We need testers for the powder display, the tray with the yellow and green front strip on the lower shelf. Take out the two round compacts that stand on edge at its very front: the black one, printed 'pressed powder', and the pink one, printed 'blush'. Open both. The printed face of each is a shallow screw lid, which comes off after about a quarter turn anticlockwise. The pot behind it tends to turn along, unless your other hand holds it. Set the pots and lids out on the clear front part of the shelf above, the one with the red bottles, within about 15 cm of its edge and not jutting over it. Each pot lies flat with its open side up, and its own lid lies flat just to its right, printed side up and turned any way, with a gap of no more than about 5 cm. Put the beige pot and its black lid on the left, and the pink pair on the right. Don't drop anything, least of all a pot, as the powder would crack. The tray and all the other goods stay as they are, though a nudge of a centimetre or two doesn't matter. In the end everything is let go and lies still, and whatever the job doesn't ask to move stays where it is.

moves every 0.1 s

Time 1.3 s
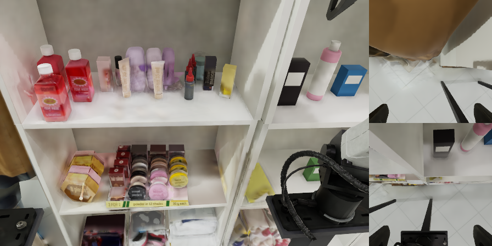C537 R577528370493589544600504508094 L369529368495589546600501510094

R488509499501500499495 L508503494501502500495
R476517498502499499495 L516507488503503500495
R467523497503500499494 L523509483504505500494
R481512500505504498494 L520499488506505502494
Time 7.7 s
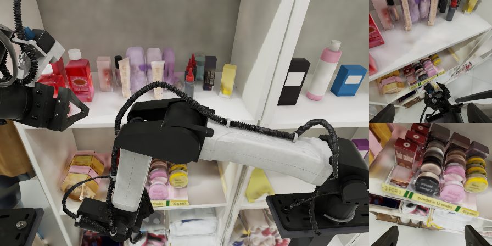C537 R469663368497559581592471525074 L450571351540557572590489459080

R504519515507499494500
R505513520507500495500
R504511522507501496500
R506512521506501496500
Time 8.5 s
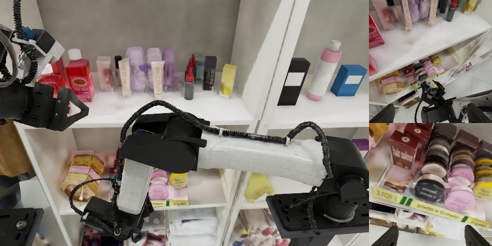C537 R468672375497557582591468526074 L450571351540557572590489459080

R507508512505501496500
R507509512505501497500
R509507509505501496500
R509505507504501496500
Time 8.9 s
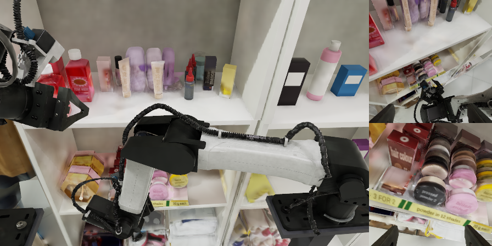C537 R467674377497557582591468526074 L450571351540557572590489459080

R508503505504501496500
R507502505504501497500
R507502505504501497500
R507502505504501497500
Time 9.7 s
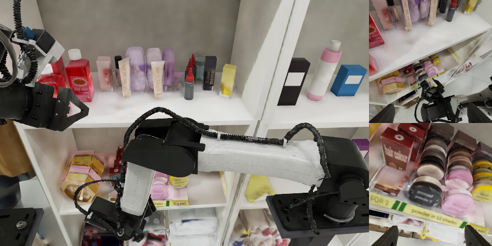C537 R469675378499554584590464524074 L450571351540557572590489459080

hold
hold
hold
hold
R497504505500502500500
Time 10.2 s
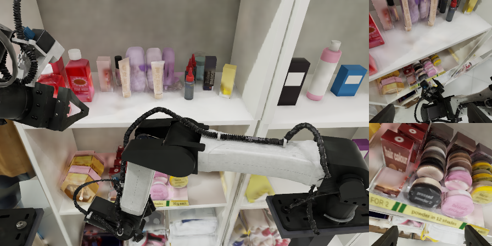C537 R469675378499553585590464524074 L450571351540557572590489459080

R493507511500503499500
R490510515499504499500
R494512516499504497500
R501513514499504497500
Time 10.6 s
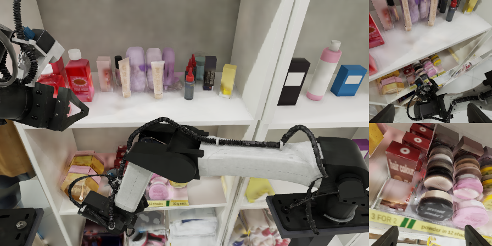C537 R463677384500552585592468520074 L450571351540557572590489459080

R507513511499504497500
R510514512499504498500
R508513513499504500500
R506511513500504502500
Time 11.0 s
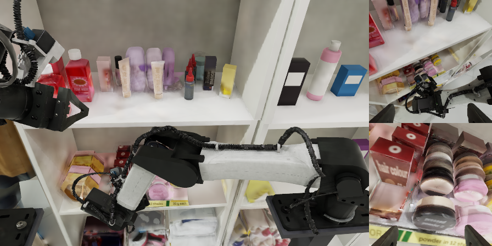C537 R464681389503552585593468516074 L450571351540557572590489459080

R504509510500503501500
R502507507500502502500
R501506505
R502505506500502502500
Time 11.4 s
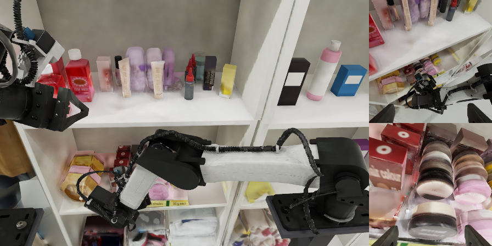C537 R465683392504552585594469514074 L450571351540557572590489459080

R501506507
R501506507500502502500
R502505505
R502503501
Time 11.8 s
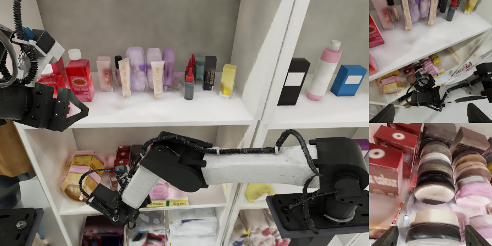C537 R465684394505551586595472512074 L450571351540557572590489459080

R501502499
hold
hold
R501502498
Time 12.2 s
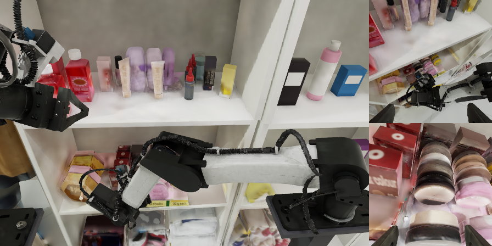C537 R465684395505551586595472511074 L450571351540557572590489459080

R501502498
R500502498
R500502499
hold
hold
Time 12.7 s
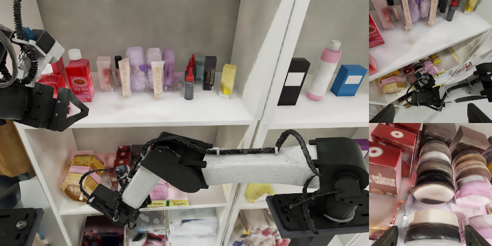C537 R466684394505551586595471512074 L450571351540557572590489459080

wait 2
R499500500500500501495
R499500500500500501495
R499500500500500501494
R499500499500500501494
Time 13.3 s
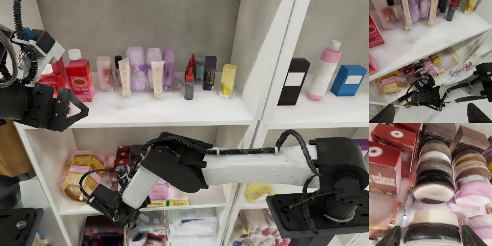C537 R466684394505551586595471512067 L450571351540557572590489459080

R500500500500500501494
R500500500500500500494
R500500500500500500494
R500500499500500500494
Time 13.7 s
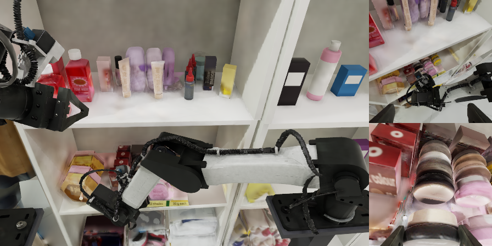C537 R466684395505551586595471511061 L450571351540557572590489459080

R500500500499500500494
R500500500499500500495
R500500500499500500495
R495496500500500500507
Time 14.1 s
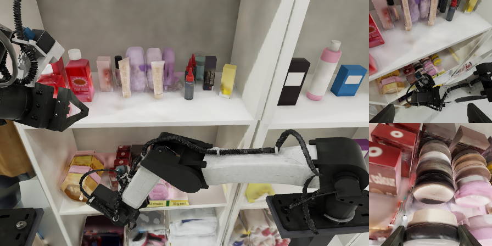C537 R466684395505551586595471511060 L450571351540557572590489459080

R490492502
R486484503
R485478503
R489470500
